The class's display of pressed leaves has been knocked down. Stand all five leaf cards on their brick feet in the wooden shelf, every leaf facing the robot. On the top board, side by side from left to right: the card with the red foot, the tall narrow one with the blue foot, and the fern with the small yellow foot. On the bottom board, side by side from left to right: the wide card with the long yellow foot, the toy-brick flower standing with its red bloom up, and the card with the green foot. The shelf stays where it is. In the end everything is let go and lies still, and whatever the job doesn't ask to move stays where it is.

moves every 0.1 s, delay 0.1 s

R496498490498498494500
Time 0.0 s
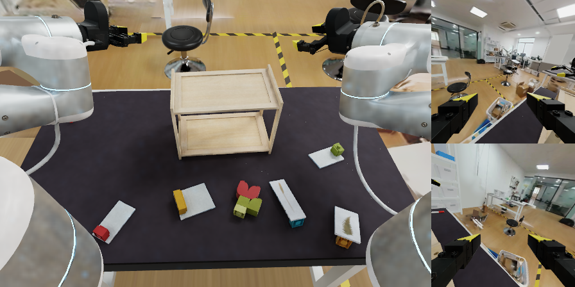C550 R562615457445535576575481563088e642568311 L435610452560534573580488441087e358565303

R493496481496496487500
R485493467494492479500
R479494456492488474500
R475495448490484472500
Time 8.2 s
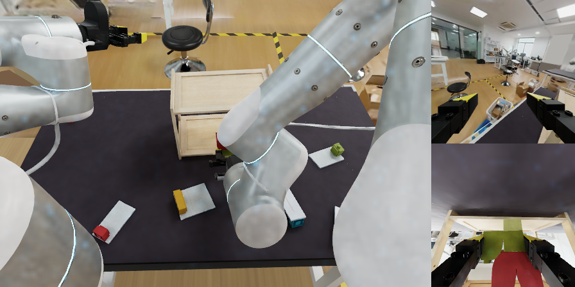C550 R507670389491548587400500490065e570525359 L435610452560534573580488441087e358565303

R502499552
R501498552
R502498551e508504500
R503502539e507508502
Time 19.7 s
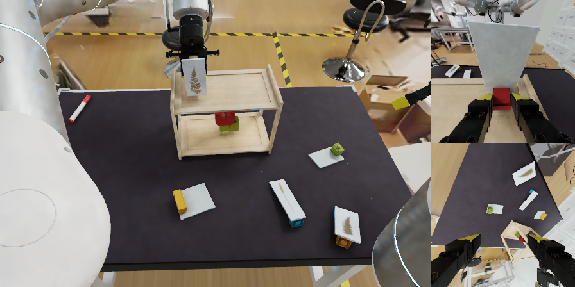C550 R611620382444581518428463441086e646548246 L481627404506566425400500492031e417543359

L500508499
L500505499
L500503500500500500523
L500502500500500500523
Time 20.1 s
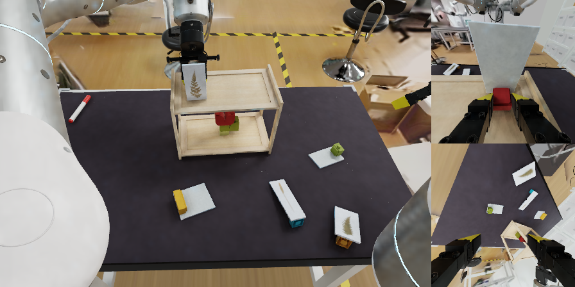C550 R611620382444581518428463441086e646548246 L481629404506566425400500492034e418544359

L500502500500500500519
L500501500
hold
hold
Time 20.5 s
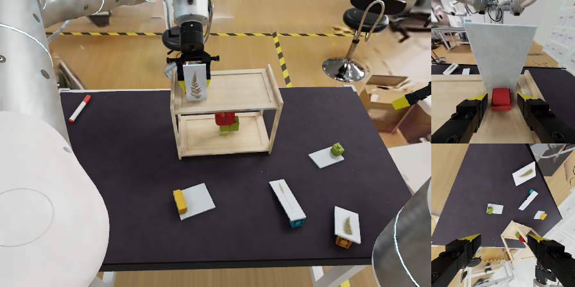C550 R611620382444581518428463441086e646548246 L481630404506566425400499492053e418544359

hold
R498504501497506497469 L500497503
R495509503493511494469 L499495505
R488519502489519490482 L499486516
R484527504487527486500 L498479525
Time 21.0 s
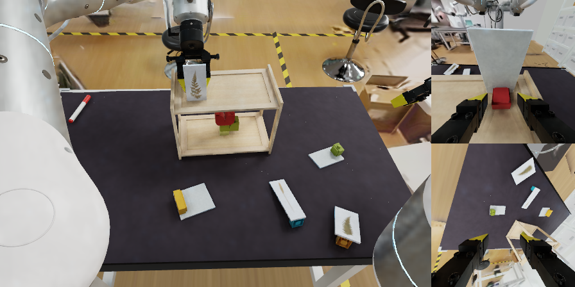C550 R611623384455587521414465462057e644542249 L480627406505565424400499493053e419544359

R477534501487530485500 L486472538507498496500
R475537501488532485500 L472468545513497492500
R476539500491533485500 L450471539519495489534
R478539501494534484500 L437478530524493486534
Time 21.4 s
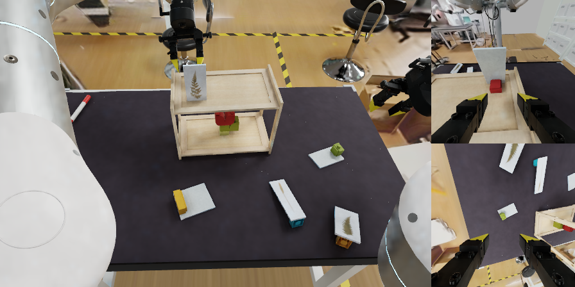C550 R605635388488596523403483519057e640526264 L472618422514576437401512492067e413542355

R479541501497533484500 L427484515523494486520
R480541502500532483500e457449591 L426489507522495487500
R482542502503531484500e446457597 L430493502521494488500
R484543503505529484500 L430495499521493488500
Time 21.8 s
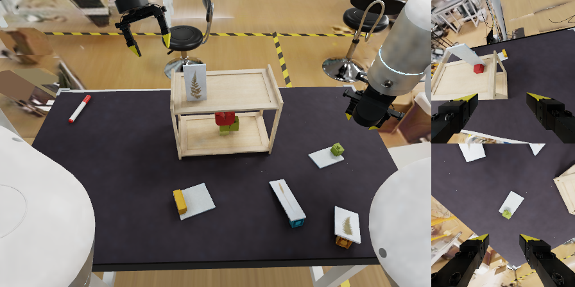C550 R598650390522595523428500570057e625509294 L445612430535588468406534492086e384540335

R487544504507526485500 L428498496521493489500e440515428
R486543508509523486500 L428500493521492489500e447520426
R488535507506513491500 L431503489519491490500
R491526506502504495500 L434506487518490491500
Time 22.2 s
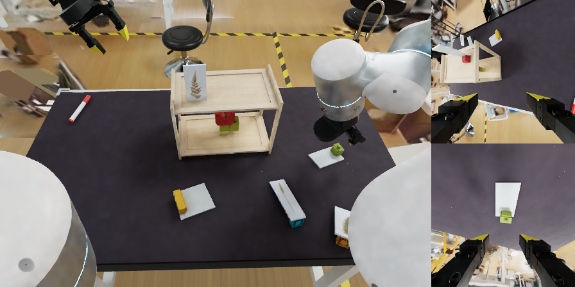C550 R593666391546586522458500591057e607505323 L416611431550586502414550497086e363548309

R500513503501502497500 L451505488514492493500
R501504502 L466504489509494495500
L486502494505498497500
R502500500 L496500496
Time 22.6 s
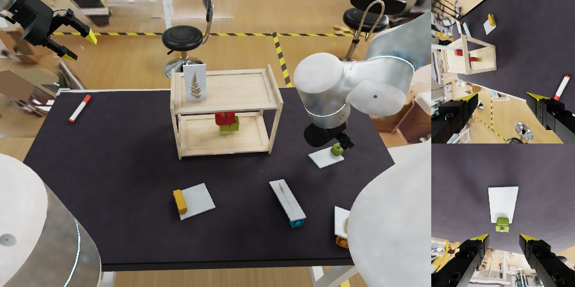C550 R593670392548585522459500591057e603508330 L401613428556581519418557498086e355558292

hold
hold
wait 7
R502506500
R503513500
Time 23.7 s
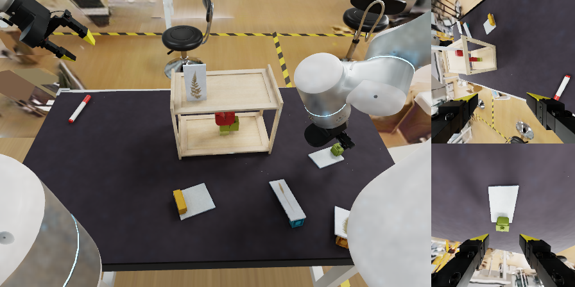C550 R594670392549584522459500591057e603509331 L401613428556580520418558498086e354559291

R503522501
R504527501500501501500
R504524501
R503519501
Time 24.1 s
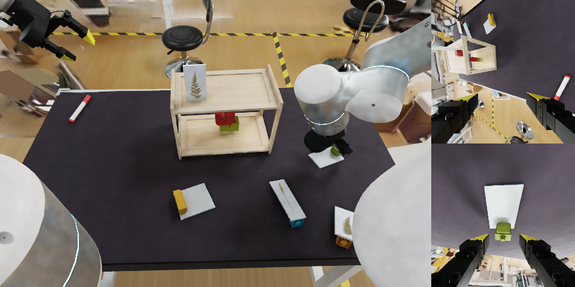C550 R596679392549585521460500592057e604514335 L401613428556580520418558498086e354559291

R501512501
R500507501
R499503501500500500460
R498501500500500500460
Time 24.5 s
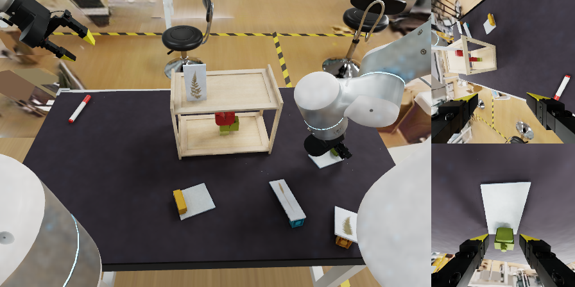C550 R597682393549585521460500592042e604517337 L401613428556580520418558498086e354559291

R497501500500499500460
R497501500500499500469
R497501500499500501469
R497501499499500501469
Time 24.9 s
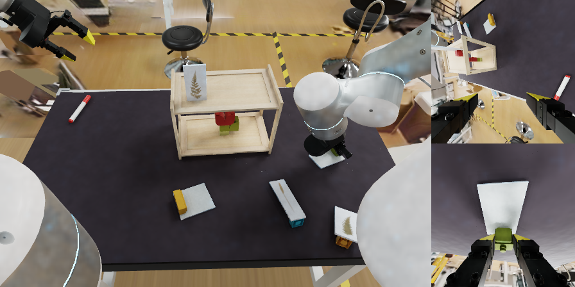C550 R597682393549584521460500592032e604517338 L401613428556580520418558498086e354559291

R498501499
R497501499
R498501499
R498501499
R498501499
R498501499
R498501499
R498501499
R498501499
R498501499
R498501499
R498501499
R498501499
R499496499
R500492500
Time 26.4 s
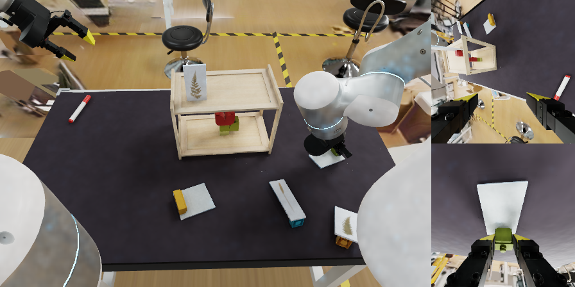C550 R597682393549585521460500592032e604516336 L401613428556580520418558498086e354559291

R500480501
R499469502
R495464499489495502490
R490464495476489505490
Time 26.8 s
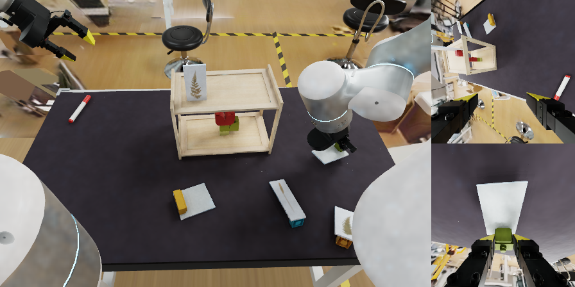C550 R596672391547587515455509589032e606512331 L401613428556580520418558498086e354559291

R489474496470487509490
R488486496466485512490
R486494498466485516490
R486496501467484517490
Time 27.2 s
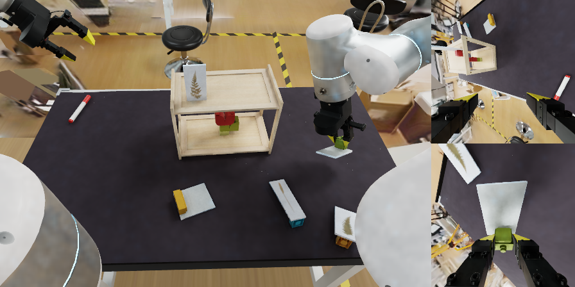C550 R591666385532592476431540560032e611514328 L401613428556580520418558498086e354559291

R487499501469484520490
R486501502469485522490
R490504501469487523490e488540538
R491507502471487524490e480545542
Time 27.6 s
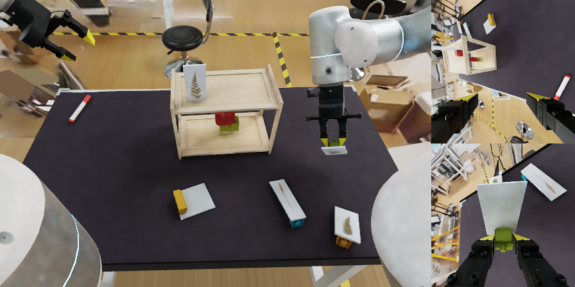C550 R584665380514577438407532519032e611529339 L401613428556580520418558498086e354559291

R493514502473489524490
R493520502475492524490
R499525505485496515490
R505527507493499505490
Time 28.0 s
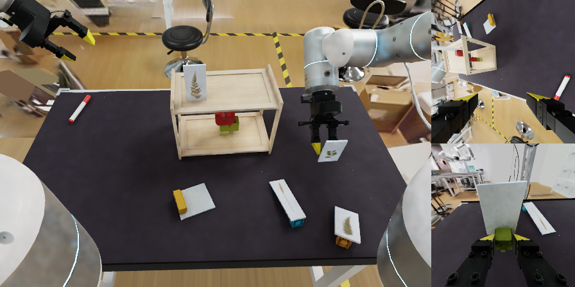C550 R579672379502554416400500498032e604547352 L401613428556580520418558498086e354559291

R505515504497500502490
R504505503
R502500502
hold
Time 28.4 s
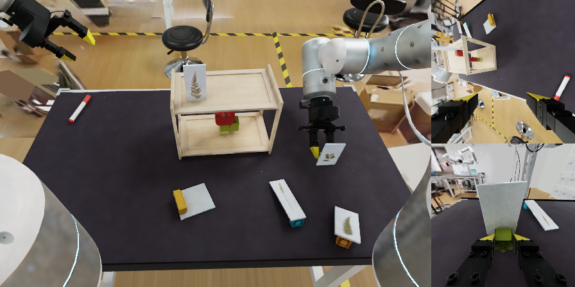C550 R580675379501551414400499498032e602554355 L401613428556580520418558498086e354559291

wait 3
R500503501
R500507500
R500512500
R500515500
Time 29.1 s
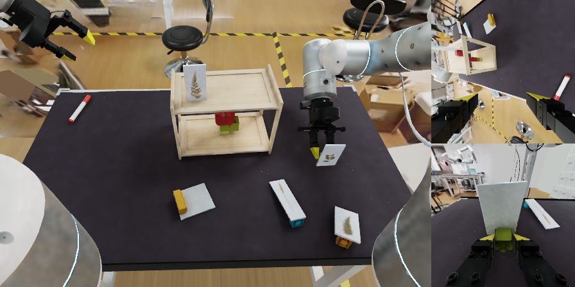C550 R581678379500552414400498499032e602555355 L401613428556580520418558498086e354559291

R500513500
R501511500
R500507501
R500504501
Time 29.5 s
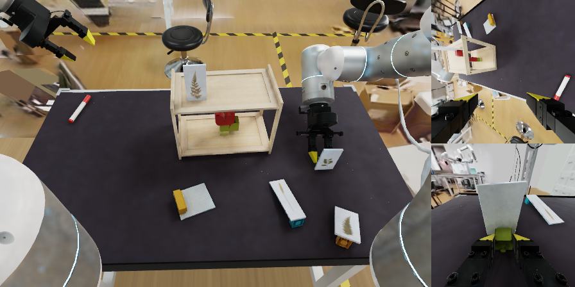C550 R581682379500551414400498499032e602559356 L401613428556580520418558498086e354559291

R499502501500500500522
R499502500500500500522
R499501500500500500518
hold
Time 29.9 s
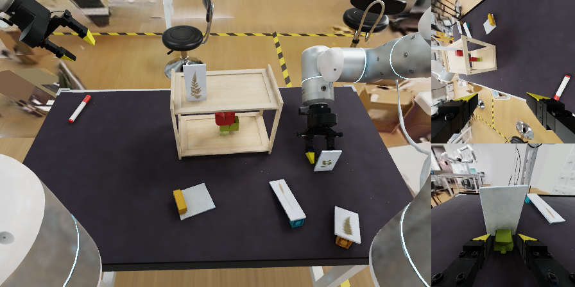C550 R581683379500551414400498499052e602560356 L401613428556580520418558498086e354559291

hold
hold
R499498503
R501496506
R501489517
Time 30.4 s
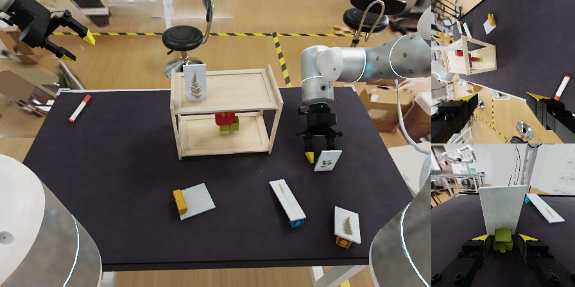C550 R581682380500551414400498499052e601560356 L401613428556580520418558498086e354559291

R500484527
R505483530506509497500
R511483527512517495500
R521485509513525496483
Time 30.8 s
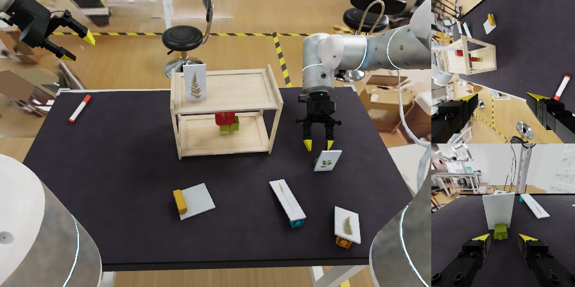C550 R582676391493558419401502510052e604557353 L401613428556580520418558498086e354559291

R520489494513530498483
R518491482510531501491
R516491479508532503500
R515493479504532505500
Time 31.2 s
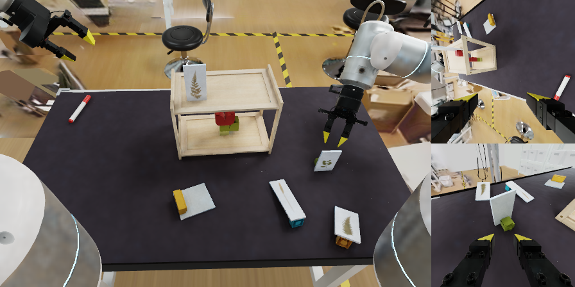C550 R591674390462572442416500555036e624548333 L401613428556580520418558498086e354559291

R516494478502532507500
R516496480500533509500
R515496478497532511500
R515499479494531513500e526517443
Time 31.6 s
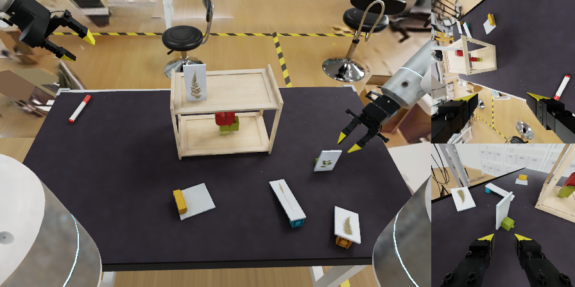C550 R597671385432566468452493587036e641550309 L401613428556580520418558498086e354559291

R513499480493530515500
R507502480491527516500
R502503481490524517500
R492505487493515512500
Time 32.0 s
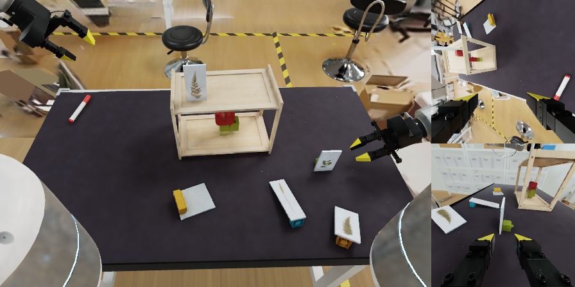C550 R600671379411545493492499600036e648558291 L401613428556580520418558498086e354559291

R485506491496508507500
R486501497499503504500
R493500497
hold
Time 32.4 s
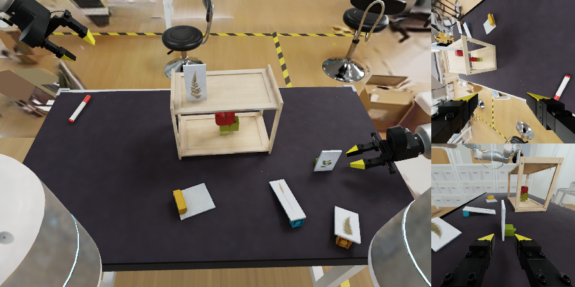C550 R596673377408539498498502600036e650563285 L401613428556580520418558498086e354559291

hold
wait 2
R495500502500497500500
R490502503500494500500
R480504502500494500500
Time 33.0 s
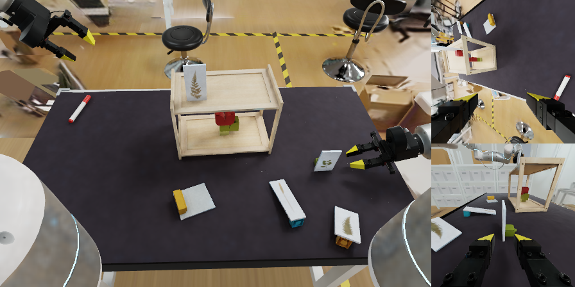C550 R595673377408539495495502600036e650564286 L401613428556580520418558498086e354559291

R473505501500495500500
R474504498499497501500
R478503498
R487502497
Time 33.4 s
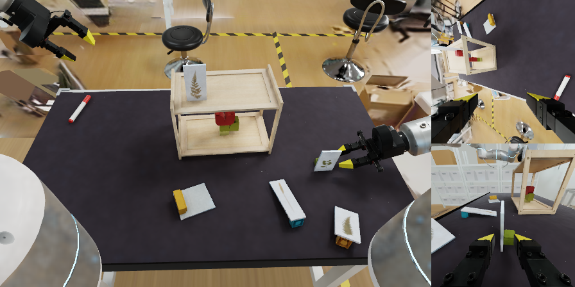C550 R587675378408539491492502600036e649565289 L401613428556580520418558498086e354559291

R492501497
R496501498500500500464
R498501499500500500464
R499500499500499500479
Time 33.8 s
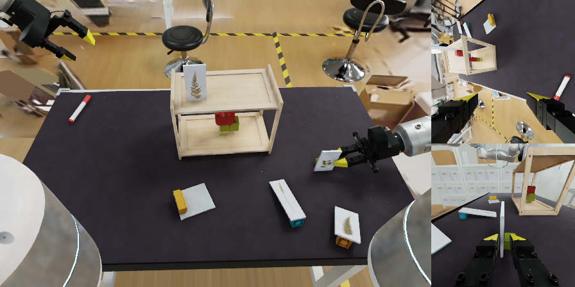C550 R585675377408539491491502600005e649565289 L401613428556580520418558498086e354559291

hold
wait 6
R500496500
R500492500
R500480501
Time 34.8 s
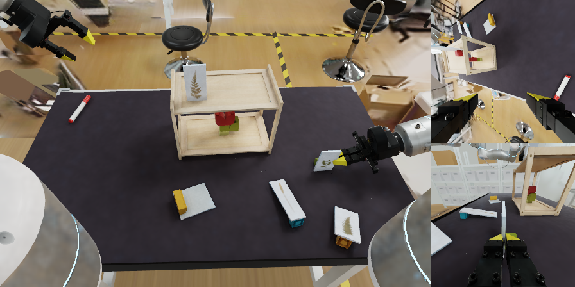C550 R585674377409539490490502600005e649564290 L401613428556580520418558498086e354559291

R500470503
R488473528
R476481551
R463487565
